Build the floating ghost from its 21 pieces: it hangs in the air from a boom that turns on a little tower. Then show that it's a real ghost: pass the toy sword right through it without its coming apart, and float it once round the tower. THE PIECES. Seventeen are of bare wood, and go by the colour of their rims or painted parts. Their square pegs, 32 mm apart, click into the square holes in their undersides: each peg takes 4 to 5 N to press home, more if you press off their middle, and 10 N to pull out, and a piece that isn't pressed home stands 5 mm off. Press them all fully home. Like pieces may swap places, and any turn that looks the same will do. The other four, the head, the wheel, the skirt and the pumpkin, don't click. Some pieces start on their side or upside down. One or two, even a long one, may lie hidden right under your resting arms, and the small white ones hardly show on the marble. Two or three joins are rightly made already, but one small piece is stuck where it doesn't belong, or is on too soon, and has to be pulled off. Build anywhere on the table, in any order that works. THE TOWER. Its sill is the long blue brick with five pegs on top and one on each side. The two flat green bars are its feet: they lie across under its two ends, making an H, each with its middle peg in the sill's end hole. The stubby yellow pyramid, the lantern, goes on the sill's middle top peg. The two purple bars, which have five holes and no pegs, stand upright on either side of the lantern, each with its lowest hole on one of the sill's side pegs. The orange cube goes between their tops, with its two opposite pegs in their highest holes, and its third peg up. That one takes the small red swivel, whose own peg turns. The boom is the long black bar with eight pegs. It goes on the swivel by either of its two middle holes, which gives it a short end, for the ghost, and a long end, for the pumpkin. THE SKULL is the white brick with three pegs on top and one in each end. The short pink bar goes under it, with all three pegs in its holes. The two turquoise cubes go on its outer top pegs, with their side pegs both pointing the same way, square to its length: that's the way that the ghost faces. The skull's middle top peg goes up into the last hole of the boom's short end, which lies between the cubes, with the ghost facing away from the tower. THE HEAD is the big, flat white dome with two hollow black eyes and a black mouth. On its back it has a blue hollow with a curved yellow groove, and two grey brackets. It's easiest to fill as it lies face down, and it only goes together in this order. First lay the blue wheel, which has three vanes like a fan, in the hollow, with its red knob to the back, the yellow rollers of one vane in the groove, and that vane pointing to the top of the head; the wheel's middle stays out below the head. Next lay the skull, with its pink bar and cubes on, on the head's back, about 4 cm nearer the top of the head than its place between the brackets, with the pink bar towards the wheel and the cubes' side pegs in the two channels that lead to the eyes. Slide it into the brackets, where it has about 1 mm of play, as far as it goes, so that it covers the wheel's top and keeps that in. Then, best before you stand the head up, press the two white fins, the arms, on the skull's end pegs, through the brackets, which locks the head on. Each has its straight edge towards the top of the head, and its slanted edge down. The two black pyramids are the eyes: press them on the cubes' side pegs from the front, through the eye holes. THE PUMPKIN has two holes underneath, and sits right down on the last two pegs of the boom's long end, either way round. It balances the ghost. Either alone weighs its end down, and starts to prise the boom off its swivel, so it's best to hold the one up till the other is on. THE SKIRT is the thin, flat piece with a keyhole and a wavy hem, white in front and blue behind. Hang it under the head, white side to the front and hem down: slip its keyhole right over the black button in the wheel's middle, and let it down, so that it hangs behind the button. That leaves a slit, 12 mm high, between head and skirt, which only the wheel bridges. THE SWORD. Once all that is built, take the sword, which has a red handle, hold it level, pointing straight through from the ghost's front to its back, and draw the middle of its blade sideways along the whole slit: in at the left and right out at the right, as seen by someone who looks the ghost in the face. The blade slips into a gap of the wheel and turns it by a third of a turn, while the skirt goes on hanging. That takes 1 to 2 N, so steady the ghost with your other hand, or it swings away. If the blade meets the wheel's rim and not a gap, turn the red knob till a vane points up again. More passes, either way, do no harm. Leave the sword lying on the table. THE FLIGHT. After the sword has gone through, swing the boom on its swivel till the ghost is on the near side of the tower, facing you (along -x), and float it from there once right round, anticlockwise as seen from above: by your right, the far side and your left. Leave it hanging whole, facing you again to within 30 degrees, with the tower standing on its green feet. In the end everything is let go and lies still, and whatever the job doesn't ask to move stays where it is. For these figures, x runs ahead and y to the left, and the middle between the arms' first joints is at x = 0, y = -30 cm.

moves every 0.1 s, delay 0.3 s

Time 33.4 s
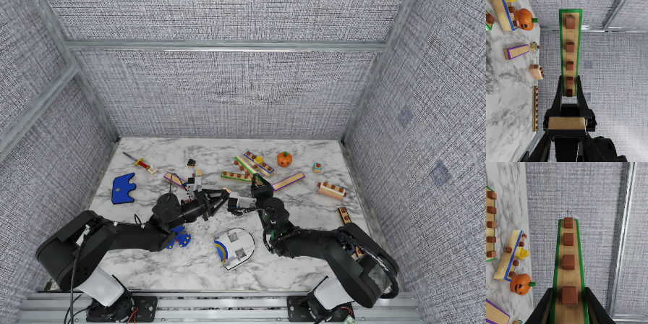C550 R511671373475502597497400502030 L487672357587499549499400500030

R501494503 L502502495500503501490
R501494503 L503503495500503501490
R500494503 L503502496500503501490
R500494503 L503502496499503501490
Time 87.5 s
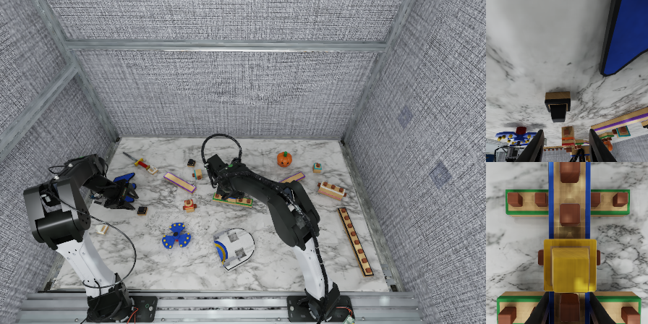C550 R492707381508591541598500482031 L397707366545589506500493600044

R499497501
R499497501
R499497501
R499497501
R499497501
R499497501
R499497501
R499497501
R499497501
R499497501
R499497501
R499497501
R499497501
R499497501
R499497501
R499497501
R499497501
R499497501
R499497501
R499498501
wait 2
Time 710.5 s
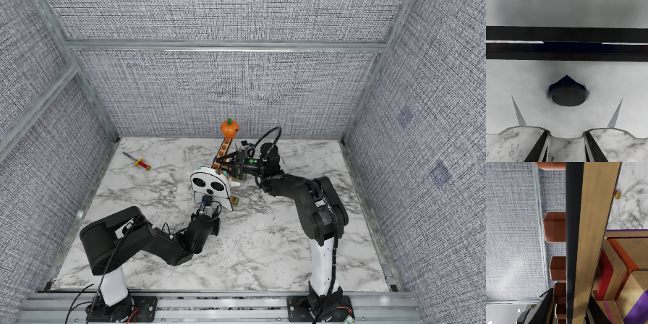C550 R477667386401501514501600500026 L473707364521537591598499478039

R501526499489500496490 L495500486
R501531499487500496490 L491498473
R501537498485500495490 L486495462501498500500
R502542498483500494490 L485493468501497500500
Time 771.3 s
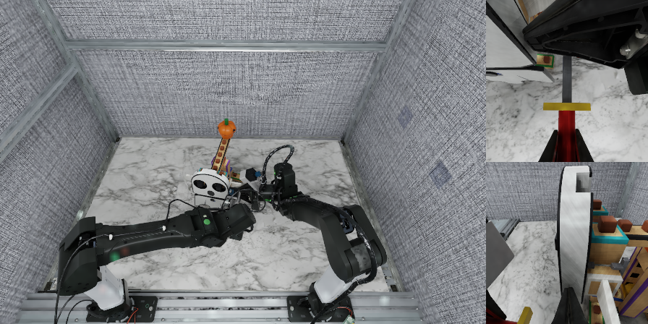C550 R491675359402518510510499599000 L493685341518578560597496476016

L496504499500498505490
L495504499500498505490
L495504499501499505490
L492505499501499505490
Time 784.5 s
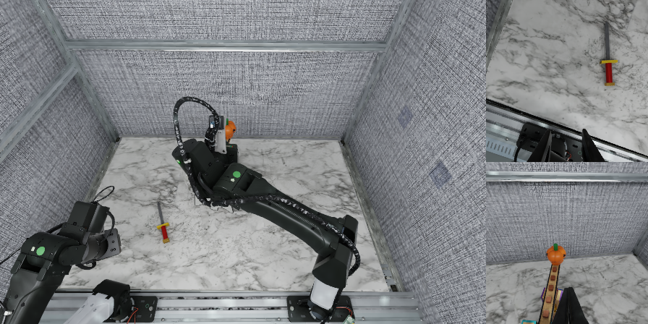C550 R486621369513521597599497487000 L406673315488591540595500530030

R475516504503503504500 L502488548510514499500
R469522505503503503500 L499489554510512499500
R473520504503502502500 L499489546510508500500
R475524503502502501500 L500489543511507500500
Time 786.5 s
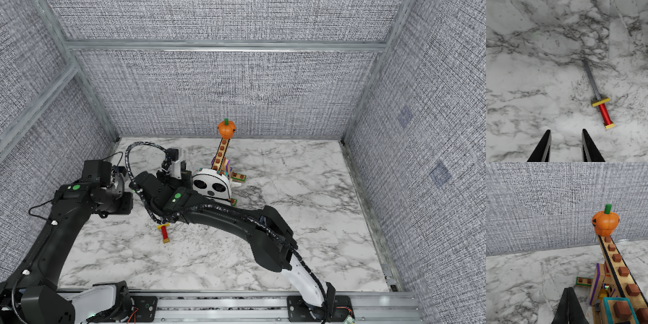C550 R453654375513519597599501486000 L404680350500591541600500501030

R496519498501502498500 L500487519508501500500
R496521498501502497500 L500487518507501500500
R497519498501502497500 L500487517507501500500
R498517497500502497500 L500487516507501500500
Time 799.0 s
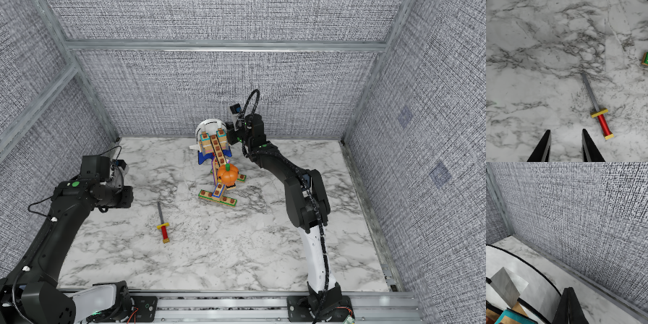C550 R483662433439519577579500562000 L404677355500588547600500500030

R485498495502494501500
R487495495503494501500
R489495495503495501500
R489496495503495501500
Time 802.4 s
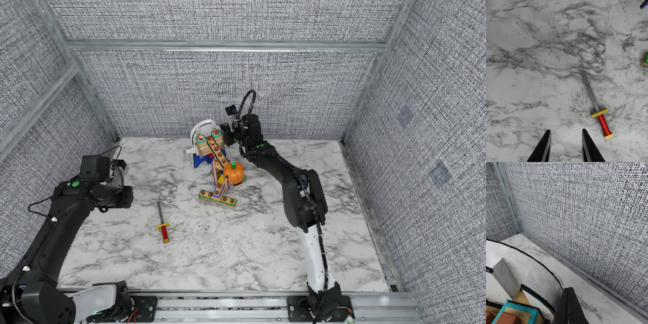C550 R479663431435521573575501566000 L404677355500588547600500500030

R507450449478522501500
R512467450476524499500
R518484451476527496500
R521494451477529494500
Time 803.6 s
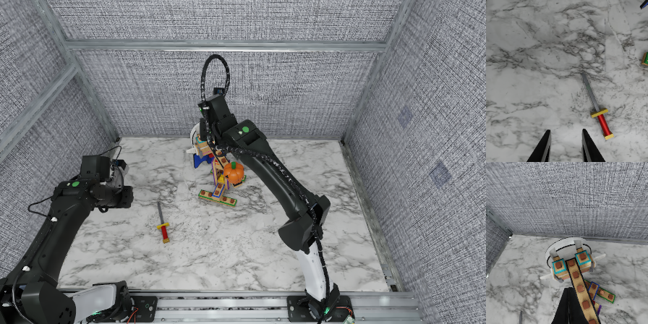C550 R476631395474551582596518520000 L404677355500588547600500500030

R524513463507522493500
R526515463509523493500
R523501477510518497500
R521501481512517498500
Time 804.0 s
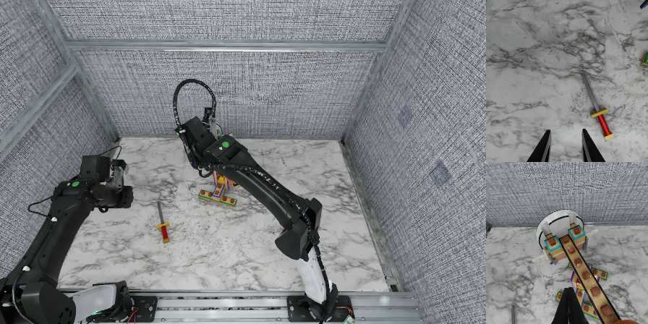C550 R474642383492556582600507504000 L404677355500588547600500500030

R522504483512515498500
R523507482512514497500
R519502484511512498500
R517499487510510499500
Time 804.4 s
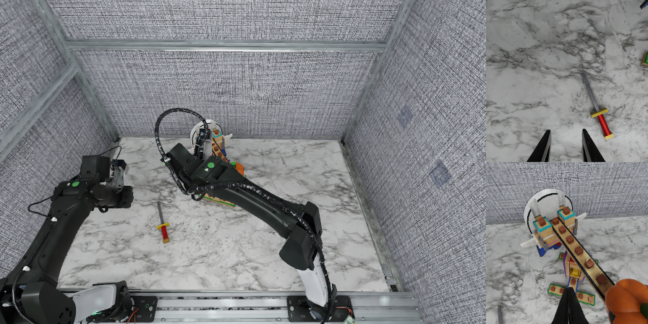C550 R474650374505552585600501493000 L404677355500588547600500500030

R519497491510509499500
R520499492509508498500
R519497493508507498500
R517494493507506499500
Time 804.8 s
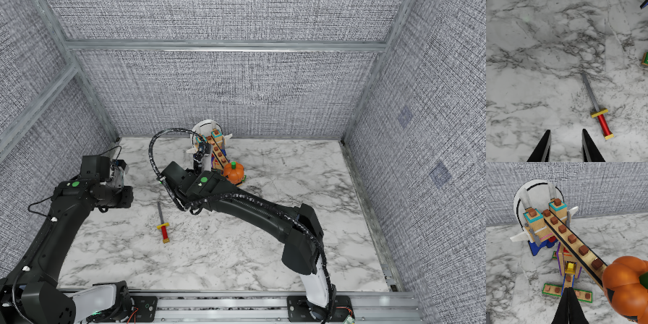C550 R474656370512547588599500487000 L404677355500588547600500500030

R517492494507506499500
R518493493506506498500
R518494493506506498500
R518495493505505497500
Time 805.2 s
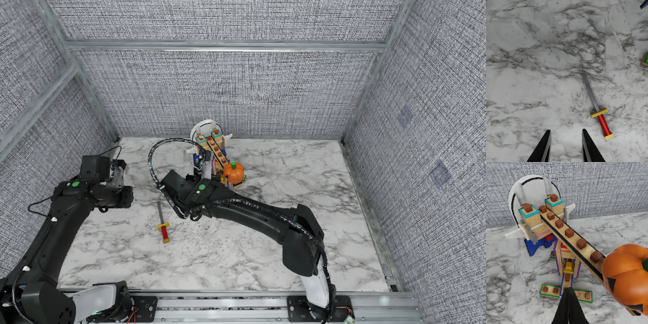C550 R475659368514543589599500484000 L404677355500588547600500500030

R519494494505505497500
R519492496505505497500
R518489496504505497500
R518488496504504497500
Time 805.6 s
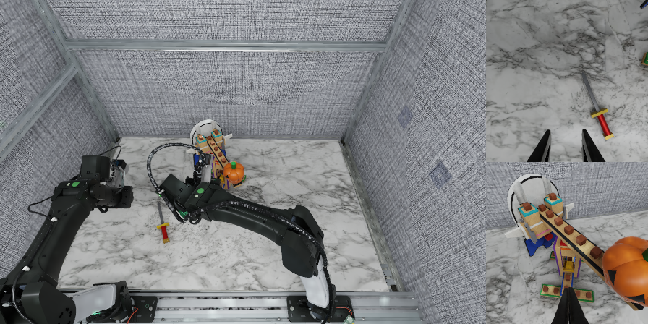C550 R475661367515542590599501483000 L404677355500588547600500500030

R518488496504504497500
R518488496504504496500
R518488496504504496500
R518489496504504496500
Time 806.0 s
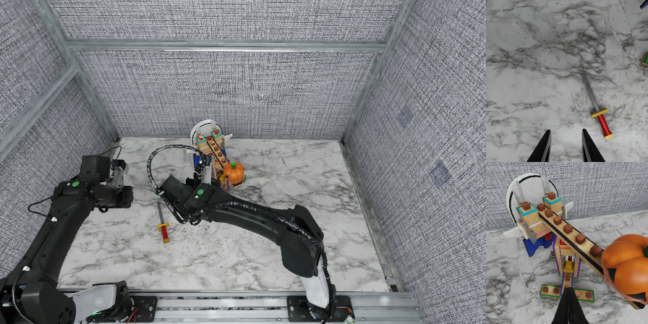C550 R475661367516541590598502482000 L404677355500588547600500500030

R518489496503504496500
R518489496503504496500
R518489496503504497500
R518489496503503496500
R518489496503503496500
R518489496503503496500
R518490496503503496500
R518490496503504496500
R518490496503503496500
R518490496503503495500
R518490496503503495500
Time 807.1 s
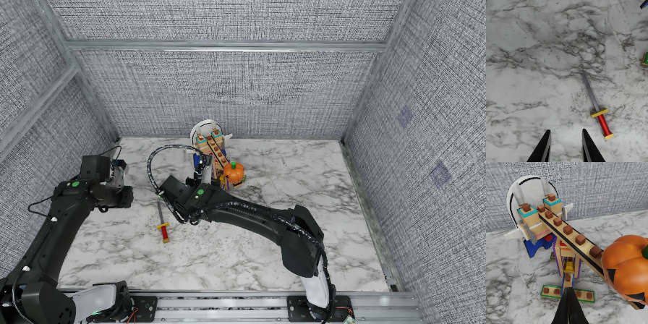C550 R475661367516541590598503482000 L404677355500588547600500500030

R518490496503504495500
R518490496503504495500
R518490496503503495500
R518490496503503495500
R518490496503503495500
R518491496503503495500
R522491496503504495500
R525491496503505495500
R531490497502505495500
R536489498502506496500
R540490499498502496500
R541491501495498497500
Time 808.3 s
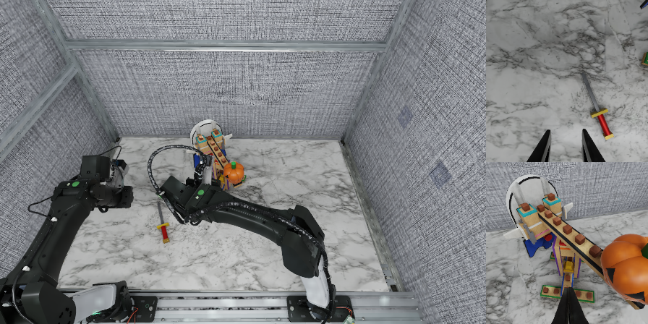C550 R475661367516541590598502482000 L404677355500588547600500500030

R539493502489492498500
R534495502485487499500
R533498504486489498500
R535503505487492497500
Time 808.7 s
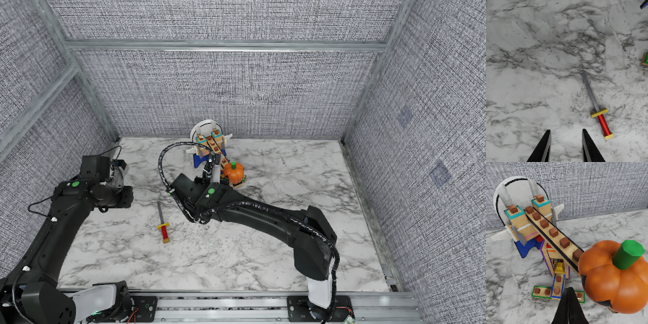C550 R482659367515543589598502482000 L404677355500588547600500500030

R537507509490499496500
R539509512493504496500
R541507516495509496500
R542505519496511496500
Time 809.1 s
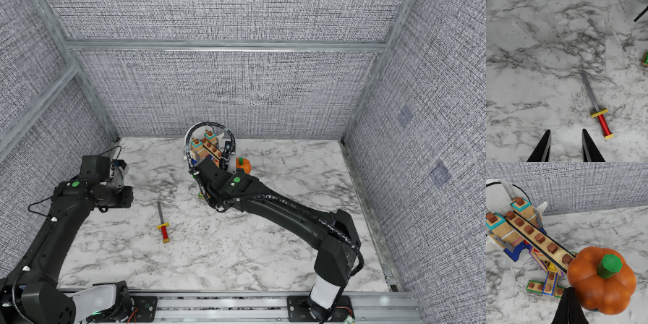C550 R491657371506554584599504490000 L404677355500588547600500500030

R540504523497512496500
R535504527497513496500
R528505531497512495500
R524506532497511495500
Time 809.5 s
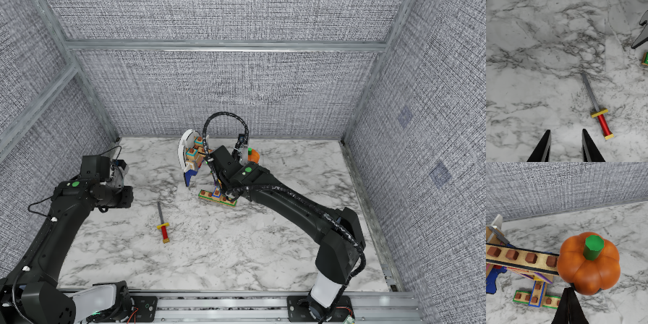C550 R501657378512556582598504482000 L404677355500588547600500500030

R520506530497505495500
R518505528497499495500
R512503525497489495500
R505500526499481497500
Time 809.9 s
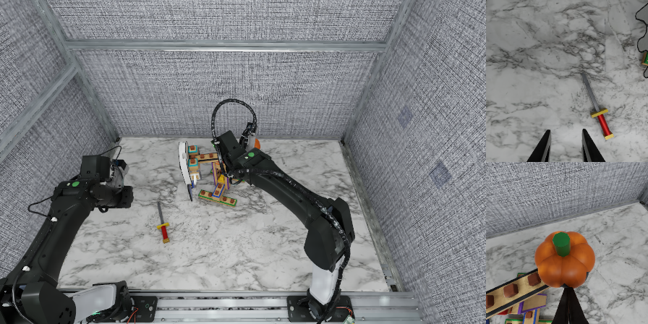C550 R506657391521556580596504472000 L404677355500588547600500500030

R498499526500475497500
R494501524500472497500
R491499521500470497500
R488497520501470498500
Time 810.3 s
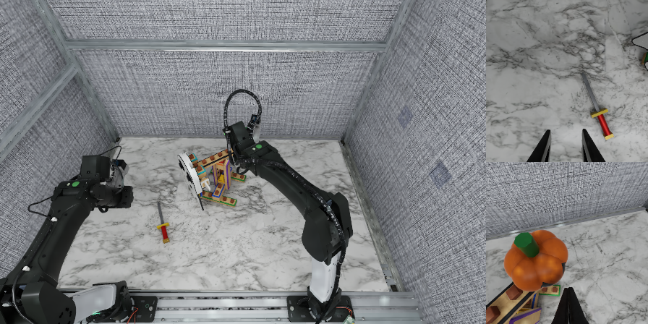C550 R510658400515557581598502481000 L404677355500588547600500500030

R486500518501469497500
R484502518501469497500
R482502518503470499500
R481499518505470501500
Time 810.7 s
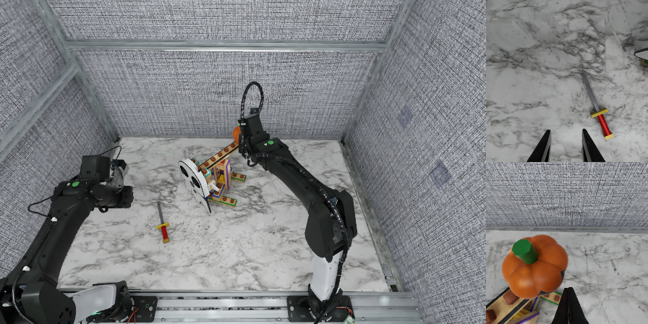C550 R508658408493557582600501507000 L404677355500588547600500500030

R480496514510472504500
R480492513514473506500
R479491512516475507500
R478497512515477507500
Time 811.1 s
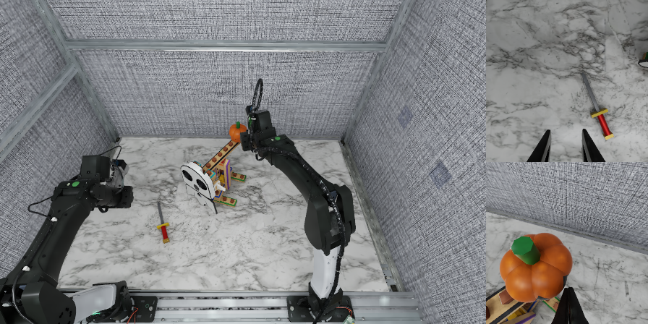C550 R505660414472556578594500534000 L404677355500588547600500500030

R474501513511482505500
R472504511507486503500
R476502509504490502500
R479494507504493502500
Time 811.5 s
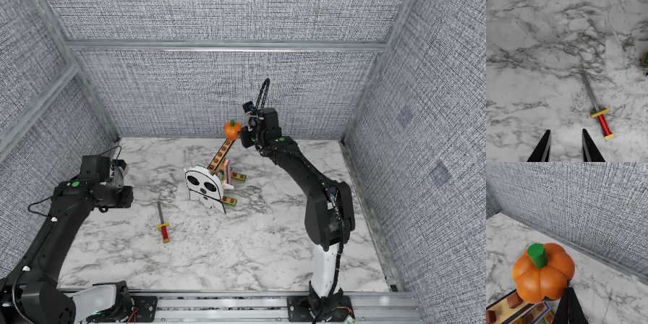C550 R499657419451542576584500554000 L404677355500588547600500500030

R481488504504495502500
R483489503503497502500
R487494503
R490499503500498500500
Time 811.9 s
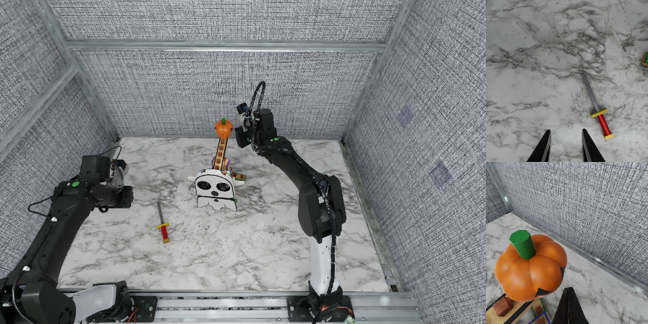C550 R493660423443540572579500562000 L404677355500588547600500500030

R493501503
R493501502
R492503500
R493504499498499500500
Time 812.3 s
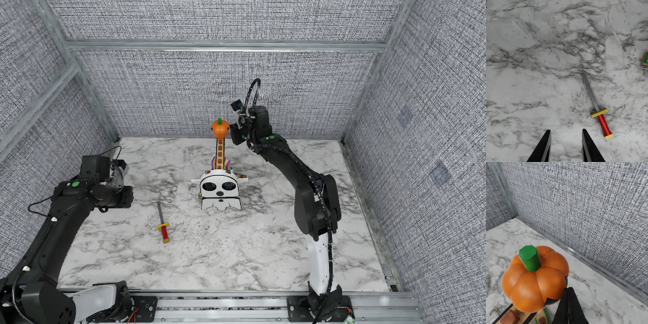C550 R488657424441536572577498564000 L404677355500588547600500500030

R496506499497499499500
R499506498497500499500
R501505499
R501505498
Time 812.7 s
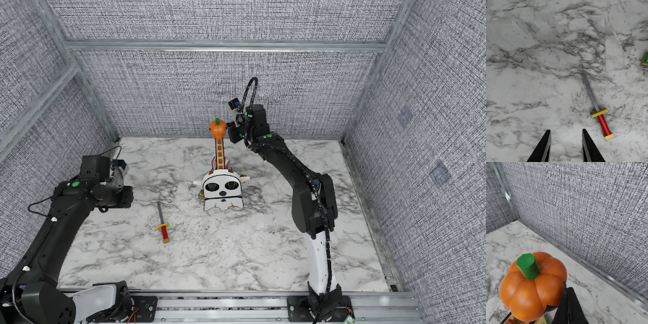C550 R485656425440535572576498565000 L404677355500588547600500500030

R501504498
R501504498
R501505498
R501505498
R501505498
R502505498
R501505498
R501504498
R501504498
R501504498
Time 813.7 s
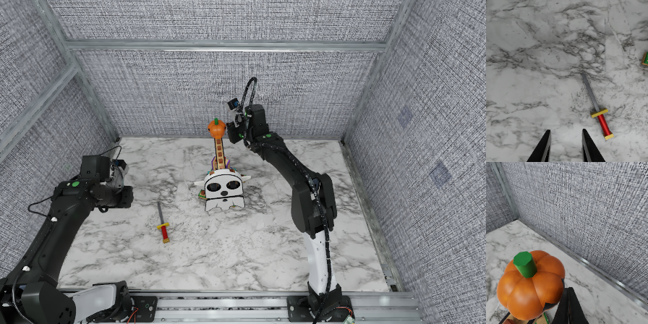C550 R485657425440536572576498565000 L404677355500588547600500500030

R501503499
R501503499
R501503499
R501503499
R501503499
R501502499
R501502499
R501502499
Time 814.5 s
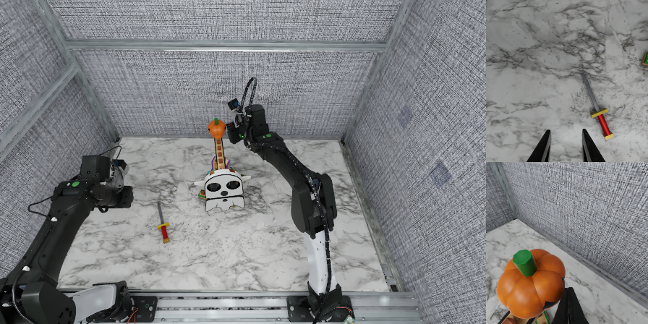C550 R485657425440536571576498565000 L404677355500588547600500500030

R501502499
R501502499
R501502499
R507500498
R513499496
R526498490
R537497483500500500500
R538489483
R539475481506500502530
R533469479509498502530
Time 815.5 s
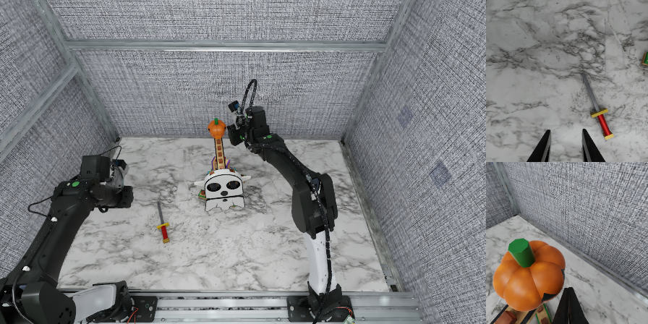C550 R488661423440540569576500565000 L404677355500588547600500500030

R531475475508497502519
R524478481507498502500
R521483484506498502500
R517485486505498502500
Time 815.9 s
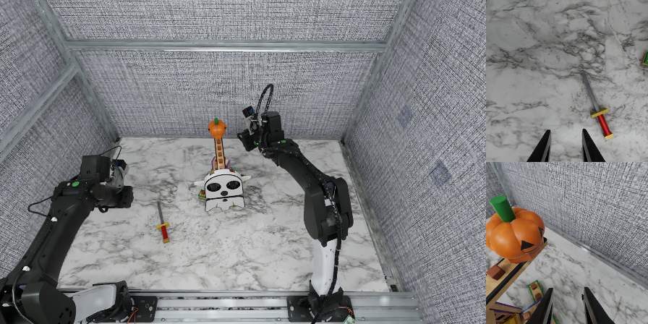C550 R500662418442542570577501564029 L404677355500588547600500500030

R516487485505498501500
R516485486505499501500
R513483487505499501500
R512484489505499501500
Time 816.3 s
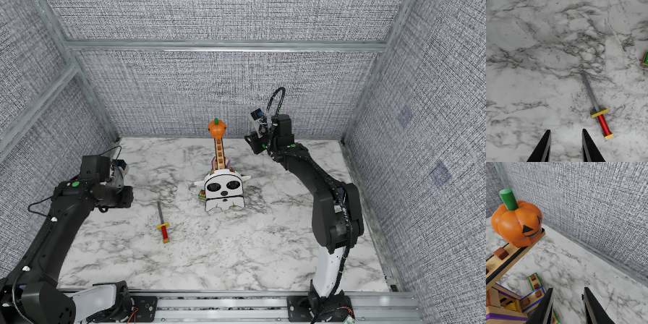C550 R506661415441541570577501564029 L404677355500588547600500500030

R511485490505499501500
R512488489504499501500
R512488489504499501500
R510487490504499501500
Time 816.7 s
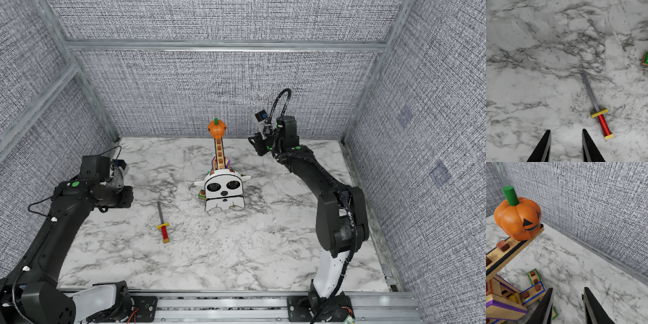C550 R509661413441540570577500564029 L404677355500588547600500500030

R507486492505499501500
R504486493505499501500
R504488493504499501500
R504488493504499501500
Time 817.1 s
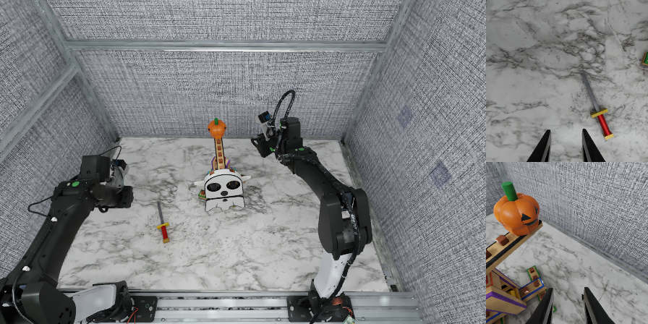C550 R512661411441540570577500564029 L404677355500588547600500500030

R504488493504499501500
R504488493504499501500
R504487493504499501500
R504487493504499501500
R504487494504499501500
R505487494504500501500
R505487494504500501500
R505487494504500501500
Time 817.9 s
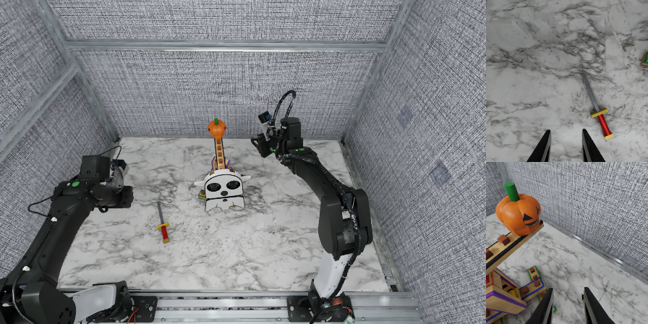C550 R512661411441540570576500565029 L404677355500588547600500500030

R505487494504500501500
R505487494504500501500
R504488495504500501500
R502492497503499501500
R500498499
R500503500
R500504500
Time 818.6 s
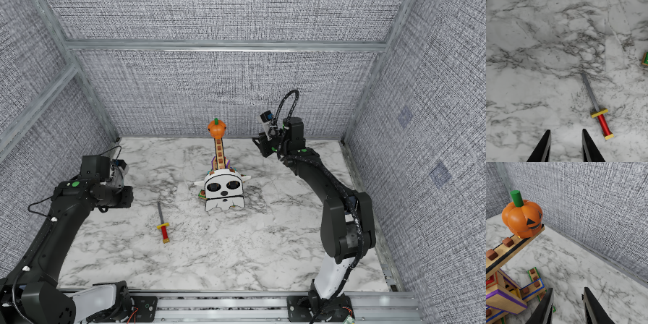C550 R513657410441537571576498565029 L404677355500588547600500500030

R500504500
R500504500
R500504500
R500504500
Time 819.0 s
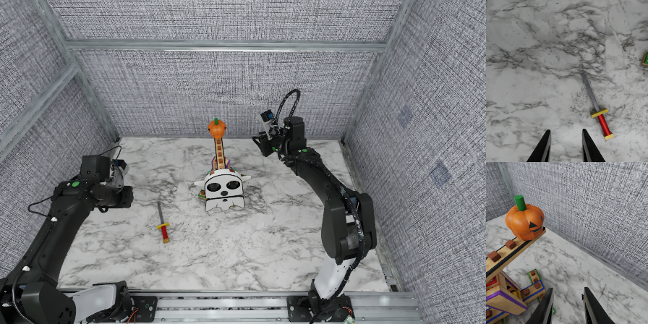C550 R513657410440536571576498565029 L404677355500588547600500500030

R500504500
R500503501
R500502501
hold
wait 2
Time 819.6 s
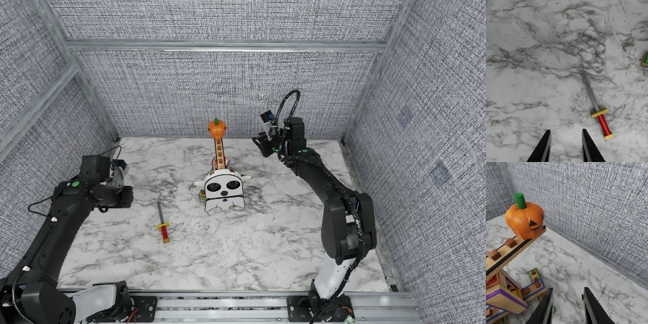C550 R513657409440537571576498565029 L404677355500588547600500500030

hold
hold
hold
hold
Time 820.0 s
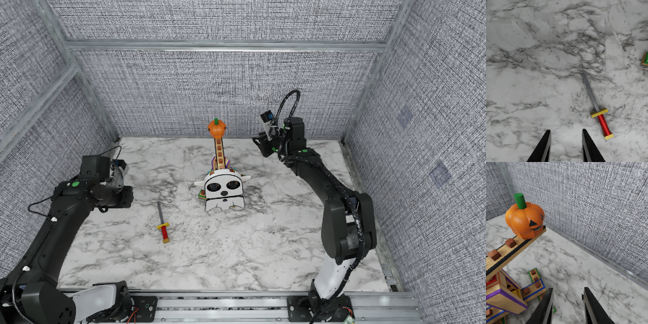C550 R513657409440537571576498565029 L404677355500588547600500500030

hold
hold
hold
hold
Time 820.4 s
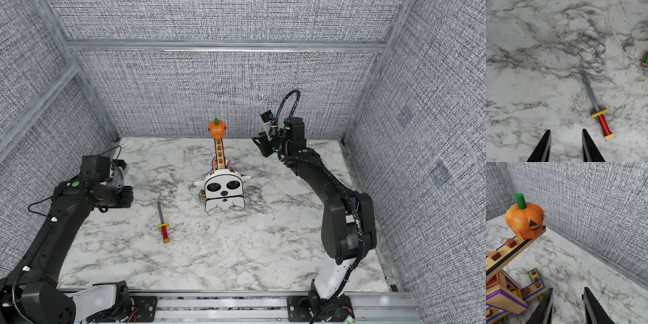C550 R513657409440537571576498565029 L404677355500588547600500500030

hold
hold
hold
hold
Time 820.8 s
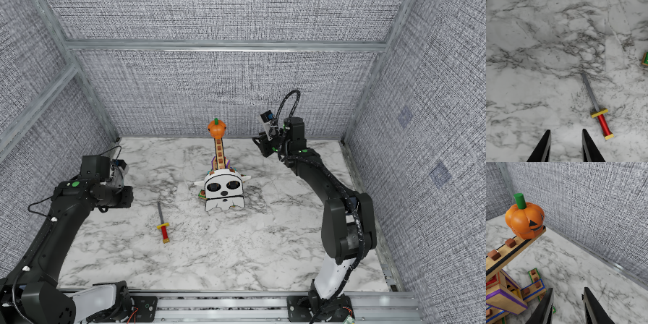C550 R513657409440536571576498565029 L404677355500588547600500500030

done
